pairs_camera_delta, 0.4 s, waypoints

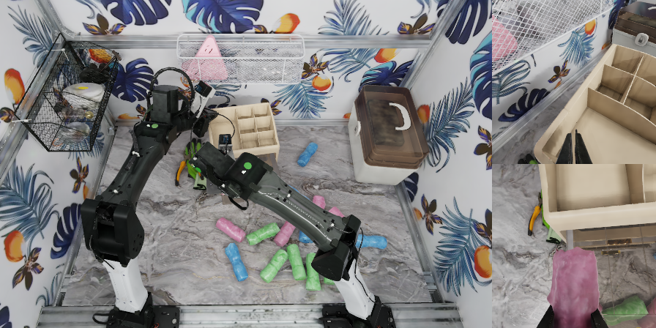R -61 39 804, -16 -1 99, 99 -3 16, 26. L -99 -151 882, 64 -28 72, 69 62 -37, 5. Camera 944, 1 -56 -83

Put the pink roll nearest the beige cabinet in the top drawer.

R: position x=+14 y=-24 z=-8 rotation rx=+1.7 ry=-4.0 rz=+0.3 grip=-5 | L: position x=-4 y=+19 z=+18 rotation rx=-5.7 ry=-2.0 rz=+0.0 grip=+1
